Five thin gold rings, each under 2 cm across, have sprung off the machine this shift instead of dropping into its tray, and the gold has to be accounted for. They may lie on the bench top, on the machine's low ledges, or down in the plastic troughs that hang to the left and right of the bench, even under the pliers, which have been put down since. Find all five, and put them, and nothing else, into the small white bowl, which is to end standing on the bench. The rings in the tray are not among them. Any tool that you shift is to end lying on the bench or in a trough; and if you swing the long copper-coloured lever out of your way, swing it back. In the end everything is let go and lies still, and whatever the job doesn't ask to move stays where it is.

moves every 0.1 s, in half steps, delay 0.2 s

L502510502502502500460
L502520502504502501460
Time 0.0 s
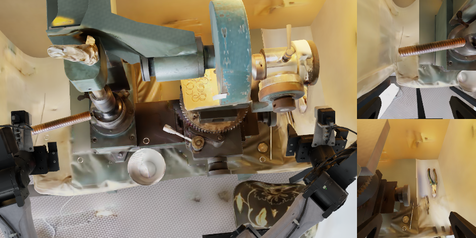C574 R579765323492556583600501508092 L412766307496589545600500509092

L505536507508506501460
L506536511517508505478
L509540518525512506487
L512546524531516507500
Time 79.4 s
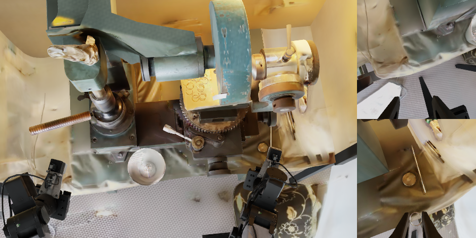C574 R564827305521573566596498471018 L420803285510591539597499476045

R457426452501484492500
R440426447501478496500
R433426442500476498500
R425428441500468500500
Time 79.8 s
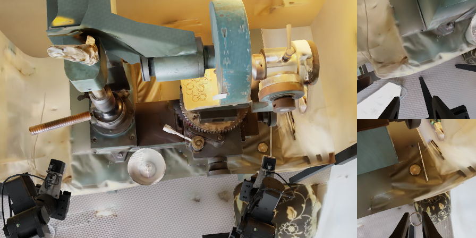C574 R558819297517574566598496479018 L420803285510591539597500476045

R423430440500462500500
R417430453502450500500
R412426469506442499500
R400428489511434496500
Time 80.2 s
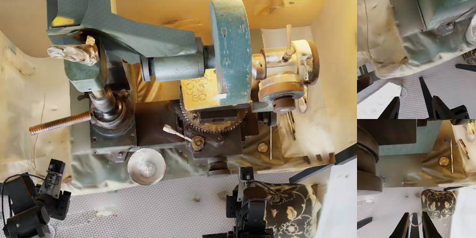C574 R541813288496578563600498508018 L420803285510591539597500476045

R387430507511428494500
R376442524516426489500
R365446540522426490500
R352450560534422492500
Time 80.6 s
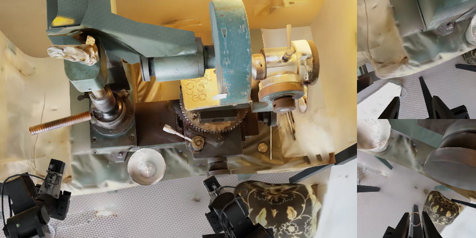C574 R523809280472584547583497555018 L420803285510591539597500476045

R342454572538418492500
R338458594544420493500
R335458612545422496500
R334460628545430498500
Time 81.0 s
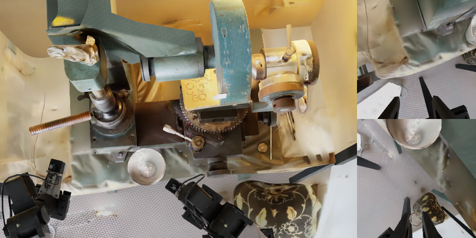C574 R506814282472591531552487584018 L420803285510591539597500476045

R334460638545438499500
R352464629542450505500
R373474614537460506500
R408482588527474507500
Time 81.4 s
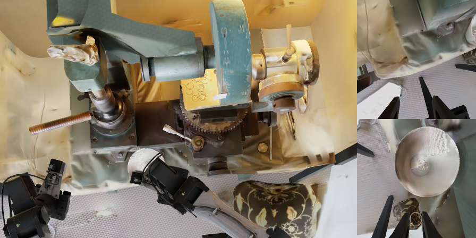C574 R488819296476593527519478596018 L420803285510591539597500476045

R429486569521484506500
R446472556521492510500
R455462547520496514500
R460452546522498516500
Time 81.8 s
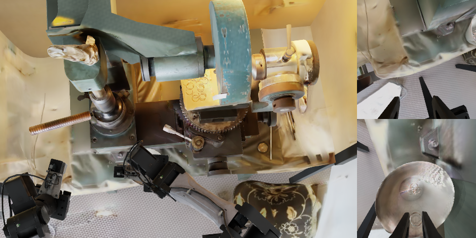C574 R479825303478594525504475597018 L420803285510591539597500476045

R460452544521498518500
R460452544521498518500
R460452544521500518500
R467458539518500515500
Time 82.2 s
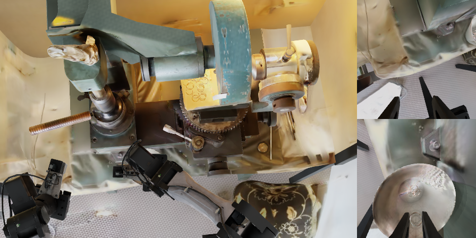C574 R478825303478594525502475597018 L420803285510591539597500476045

R477470529512502510500
R491482517509502506500
R498492510
R503496505
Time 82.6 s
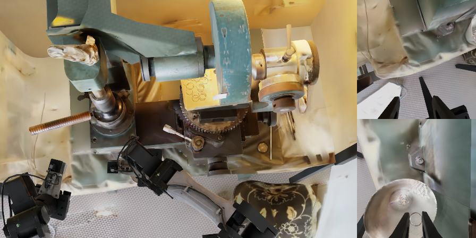C574 R473820307472591531503469595018 L420803285510591539597500476045

R504498501
R504500499
R504500499
hold
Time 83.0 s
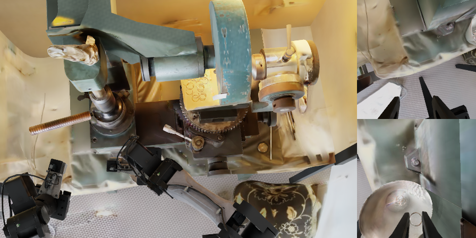C574 R473820309471590533504467594018 L420803285510591539597500476045

R503500496
R503500496
R503500496
R503500496
R503500496
R503502496
R503504496
R503506496
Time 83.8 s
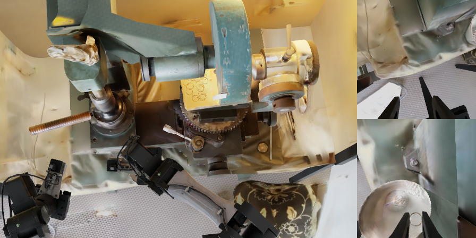C574 R473819309471589534505466594018 L420803285510591539597500476045

R503506496
R505530495493500493500
R507554493488500486500
R510574491483500481500
R512592488480500476500
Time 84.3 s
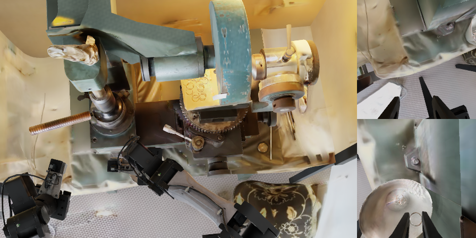C574 R473820309471590533504467594018 L420803285510591539597500476045

R510576490483498479500
R508554491488498486500
R505534495491500490514
R503526494493500493512
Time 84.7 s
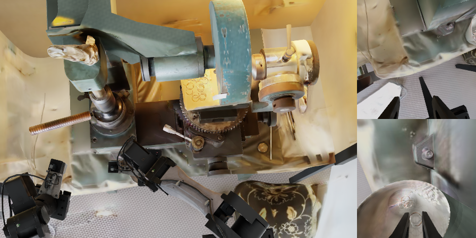C574 R475828308479594527502472596018 L420803285510591539597500476045

R503526494493500493507
R503524496493500493500
R503524494493500493500
R503524494493498493500
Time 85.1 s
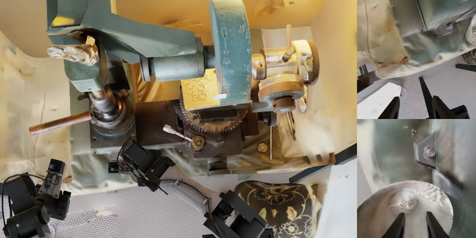C574 R475830308480594527502473596030 L420803285510591539597500476045

R503518496495500495500
R500508498
hold
hold
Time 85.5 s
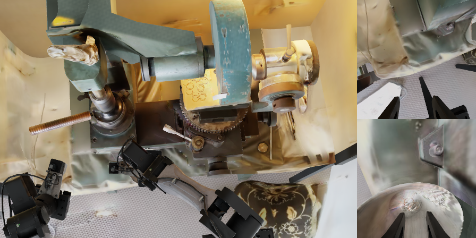C574 R475833307482595525501475597030 L420803285510591539597500476045

hold
R496476501505500505500
R493454505508500512500
R489412506516500523500
R485372508525500533500
R514344490522502536500
R545342471514506535500
R586362450505510529500
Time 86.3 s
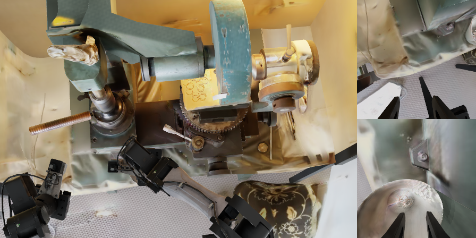C574 R474826308476593529503470595030 L420803285510591539597500476045

R612386436498512524500
R632418425493514517514
R643442421489518514514
R653468423490524510507
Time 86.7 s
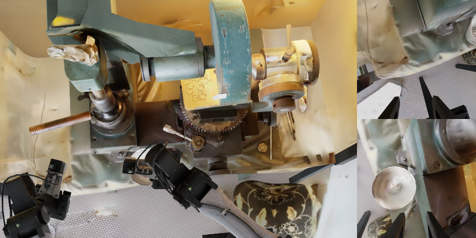C574 R485796305460581543515460590033 L420803285510591539597500476045

R659484426491530507500
R660506432491540503500
R655520435492548501500
R646532452492560501500
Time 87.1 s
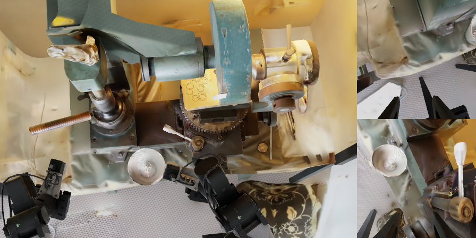C574 R511786298464577553537460584043 L420803285510591539597500476045

R635534468493566503500
R630534498497570506500
R632530520501572506500
R632528545507566509500
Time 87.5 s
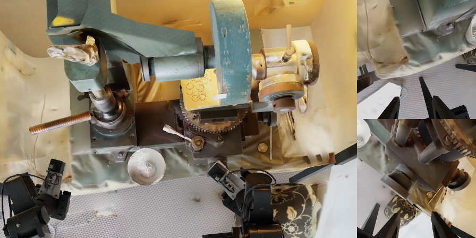C574 R540787293491577563570460560043 L420803285510591539597500476045

R640528571510562512500
R642532595516552513500
R642532607520546512500
R627532621527538511500
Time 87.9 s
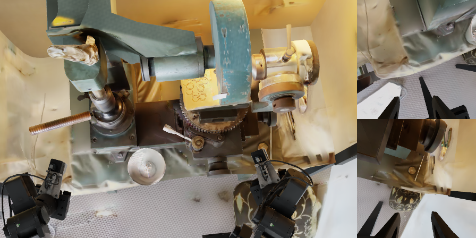C574 R564794297514582556591467526043 L420803285510591539597500476045

R620532632531534509500
R601536643531526509500
R592536650533522508500
R580530660534516506500
